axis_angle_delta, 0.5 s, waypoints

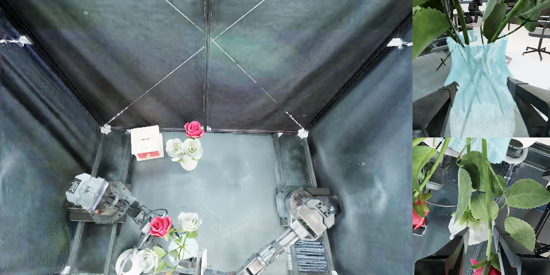R -254 94 277, 11 98 -19, -93 4 -36, 27. L -183 124 145, -59 -81 -2, -81 59 -1, 61. Camera -175 4 1149, 44 -1 -90, 2 -100 2

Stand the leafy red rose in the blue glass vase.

right position: -0.7 -2.9 -0.4; gripper: 2.7
left position: 0.0 0.0 0.0; rotation: -0.90 0.42 -0.09 0.1
